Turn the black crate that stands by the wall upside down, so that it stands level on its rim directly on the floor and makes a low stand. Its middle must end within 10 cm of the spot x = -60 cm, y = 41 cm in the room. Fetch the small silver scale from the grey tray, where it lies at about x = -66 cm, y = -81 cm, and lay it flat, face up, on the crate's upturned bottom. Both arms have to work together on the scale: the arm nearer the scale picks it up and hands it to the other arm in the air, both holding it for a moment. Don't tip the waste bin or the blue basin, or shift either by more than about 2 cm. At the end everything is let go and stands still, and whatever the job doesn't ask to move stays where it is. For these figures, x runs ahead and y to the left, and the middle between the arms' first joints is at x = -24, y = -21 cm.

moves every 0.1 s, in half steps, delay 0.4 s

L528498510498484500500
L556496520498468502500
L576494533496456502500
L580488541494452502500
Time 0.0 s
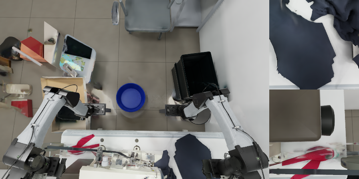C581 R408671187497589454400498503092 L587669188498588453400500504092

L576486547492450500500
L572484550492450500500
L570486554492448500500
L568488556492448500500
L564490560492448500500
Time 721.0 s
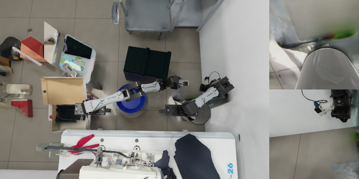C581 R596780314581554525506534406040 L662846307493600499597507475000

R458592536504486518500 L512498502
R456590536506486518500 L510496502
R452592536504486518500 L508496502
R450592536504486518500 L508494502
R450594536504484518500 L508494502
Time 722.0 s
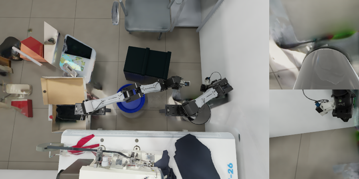C581 R598782314579555526507535407040 L664847306492600499596508475000

R496496512 L504498502
R500496506 L504498502
R502496498 L504498502
R502496496
R502496496
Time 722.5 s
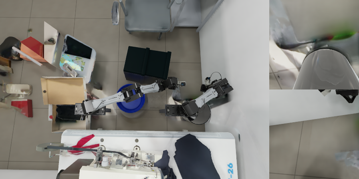C581 R593792317574560531508537408040 L665847307492600500596508475000

R502496496
R502496496
R502498496
R502496498
R504494498
R504494498
R474492502498498498514 L480478506502500504510
R444492506494498498500 L458458512504500508510
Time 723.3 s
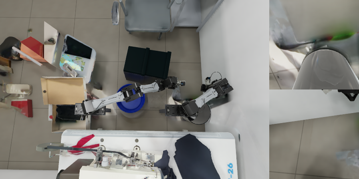C581 R592792318574560531509537408040 L665847307492600500597508475000

R422484509492496498495 L444438520506500512507
R456460520494496494488 L482438532510500504500
R462446524494496490500 L492430548512500500510
R458446518494496488500 L480426550512502500510
R440454514490496490500 L458420546510502506505
R460462514492496492500 L470438540510502504500
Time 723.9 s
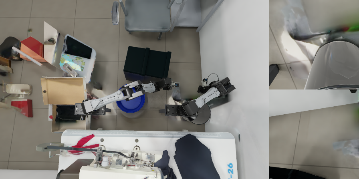C581 R580798317571563531508536407045 L655845303483598498595516475008

R458466516490496492505 L470442542510502504510
R450464514492496490505 L462440542510502504510
R438464514490494490500 L446432546510502508505
R460464516492496490500 L466444544510502504500
R460468516492496490500 L466446548512502504509
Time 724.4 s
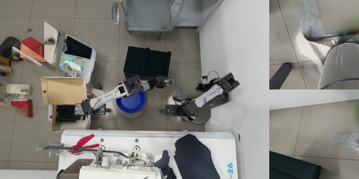C581 R567795319571563531512532406042 L648834307478598503595522475020

R452468514492496488500 L456446546512504504509
R436472516490496490500 L438440548510502508500
R458476516490496492500 L456452544510502506500
R458478516490496490505 L458454546510504506508
R454476514492496488505 L450452546510504506508
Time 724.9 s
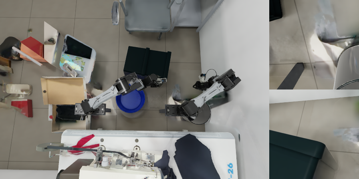C581 R554794321571563531515529405046 L638827311473596506593528476033

R438480514490496490500 L434446550510504510500
R458482514492496492500 L452454546510502506500
R458482514492498490500 L452456546512504508508
R454480514492498488500 L446456544512506508508
R438488516490496490500 L430452548510504510500
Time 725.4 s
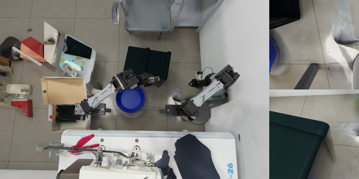C581 R539794323571564530520523405050 L627820315466594509591535477042

R458488516492498492500 L446458544508502508500
R458490514492498490500 L446460546510504508507
R454490512494500490500 L442458546512506510507
R434500512492498492500 L426454547510504512500
R452502508492500494500 L444460540508504510500
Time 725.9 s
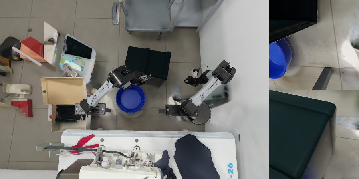C581 R525796325570564530524518405050 L615815321461591512588541478049

R452508506492502494506 L444462542510504510507
R444514502492502494506 L438462544510506512507
R424522501490500496500 L422460547510504514500
R442526496490502498500 L438464540508504512500
R440532488488504498500 L438468538508504514506
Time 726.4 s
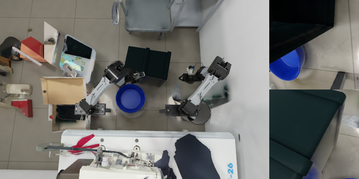C581 R513795329571563531529513405052 L604811326455588515586547480057

R436532488488504496500 L434472542510506514506
R424534491488502496500 L424474543510504516500
R440532490490502498500 L432476532506502516500
R454526486492504498500 L446490524504504514500
R462522484494506496500 L458504518504504512500
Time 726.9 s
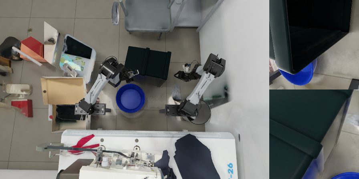C581 R503796332572562531532509406056 L594809331450585519583553481065

R462522486492504496500 L458514512502504512500
R464522486492504498500 L458522502498502512500
R472520484492504498500 L462520500498502512500
R478520482492504498500 L468516504500500510500
R478520480492504498500 L472512506500500508500
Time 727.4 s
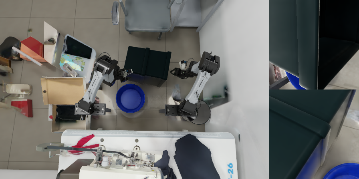C581 R490800334572563530535504407056 L584808339446580526579559484067

R480522478492504498500 L472512506502500508500
R478522480492504498500 L470512504502500508500
R480522480492504498500 L470514500500500508500
R484518480492504498500 L474510498498500506500
R492516480492504498500 L478506498
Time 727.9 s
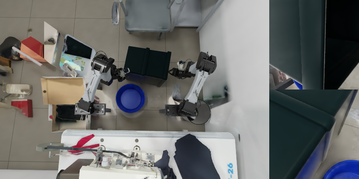C581 R485800335572562530536504407056 L580811340443578526576562483067

R496516478492504498500 L482504500
R496516480494504498500 L484502498
R496516480494504498500 L484502498
R496516480494504500500 L484504496
R498510486 L486504494
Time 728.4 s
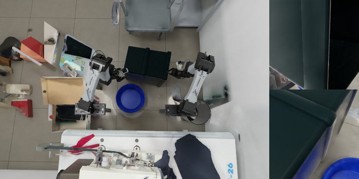C581 R482801335572562530536502407056 L578813341441576527575564483067

R500504494 L490504494
L496500496
hold
hold
hold
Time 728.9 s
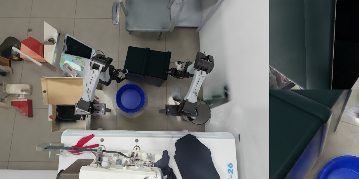C581 R482803333573563527535500406056 L577813341440576527574565483067

hold
L482522506
L464546516
L464544512
L472538510496500500494
L486528520500504500494
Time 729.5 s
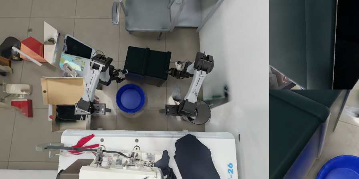C581 R482803332573563526534500406056 L576813341440575527574565484067

L492522526502504498488
L492518518500502498488
L498512512498502498488
L504506512500502498488
L508504512502502496488
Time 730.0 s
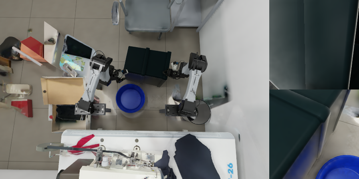C581 R482803332573563526534500406056 L569821343439575526574566485060

L508504510502502496488
L510506510500502494488
L516510508498502490488
L522514508498504486488
L524516508498504484488
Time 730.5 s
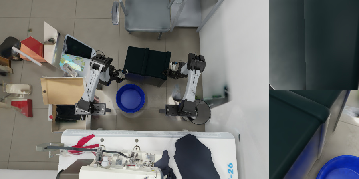C581 R482803332573563526534500406056 L567822343438574526573567484042

L526518506498504482488
L528518506498504480494
L526518504498504480494
L540526498494508476494
L554532490492512472504
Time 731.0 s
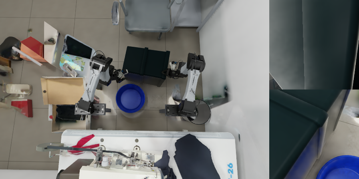C581 R482803332573563526534500406056 L565820344433569526568572485035

L566538482490514468500
L580542473488516464500
L592542461486516462500
L602542451486518462500
L604536445486516464500
L602534441486514466500
L598532441486512466500
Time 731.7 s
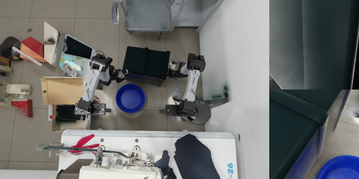C581 R482803332573563526534500406056 L566821343433570527568571485035

L596530441486510466500
L594528441486508466500
L592528441486508466500
L588526445488506466500
L584526449488504466500
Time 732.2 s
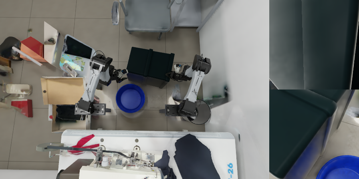C581 R482803332573563526534500406056 L575822338436570530569570482036

L576524455488502468500
L570524458488500468500
L562524464488500468500
L556524470488500468500
L542520476488498472500
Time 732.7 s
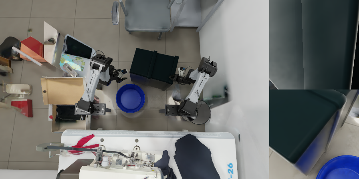C581 R482803332573563526534500406056 L583822332437571533568570480036

L534518478490498474500
L530516478490496476500
L526516478492496478500
L520512480492496480500
L516510480494496482500
L510508480494494486500
L510508480494494486500
L512508480494494484500
L512508480494494484500
L512508480494494484500
L512508480494494484500
L512508480494494484500
L514508484496494484500
L512508484496494484500
L514510486496494486500
L512510490496496486500
L514512492496496486500
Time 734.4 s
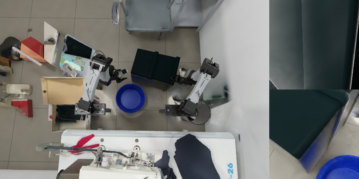C581 R482803332573563526534500406056 L585822330438571533568570479036

L514512490496496488500
L514512492496496488500
L514512494496496488500
L514512494498496486500
L514512494498496486500
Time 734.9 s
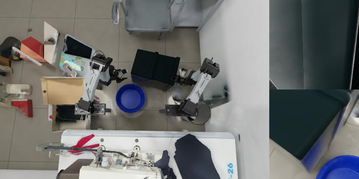C581 R482803332573563526534500406056 L585821329438571533569569479036

L512512492496496488500
L512514494496496488500
L512514494496496488500
L512514496496498488500
L512514494496498488500
L512514494496498488524
L512514496496498488524
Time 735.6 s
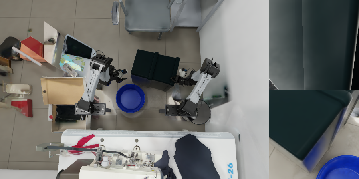C581 R482803332573563526534500406056 L585821329438572532569569480036

L494508494494506504514
L480498498494514520500
L478498498492516520500
L478498498490518522500
R496516506500500498505 L494474488486520514500
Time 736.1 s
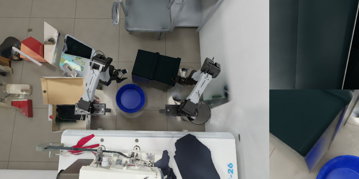C581 R482803332573563526534500406056 L590823328446579529580559486059

R492532512500500498505 L510450478482520504500
R488538510 L512442484484520504500
R486546502 L504434502486524502494
R488550504 L488428524492526502494
R490556508498506496500 L474426534492526500488
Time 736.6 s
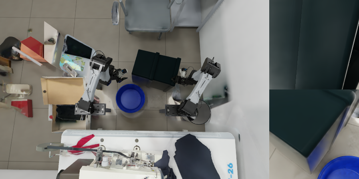C581 R482804334573563528535501406059 L591823326450583526583554488060

R490560506498506496500 L462432540492528498488
R496560504500506496500 L452446540492530498488
R500558502500506496500 L448456536492534498488
R504540494498508496500 L450468534498536510488
R508536492498506496500 L444480532500538512488
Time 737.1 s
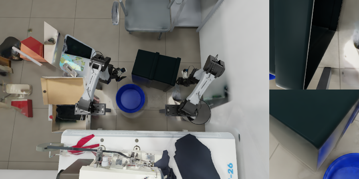C581 R479813338572563529537500407061 L598816319471595511594530486050

R512534494500506496500 L440488530500538514488
R514538492498506496500 L432490530500536514488
R512528484496506496500 L436490532504536522491
R512522484496504496500 L438494536508538524490
R514520486496504496500 L438498540510538524491
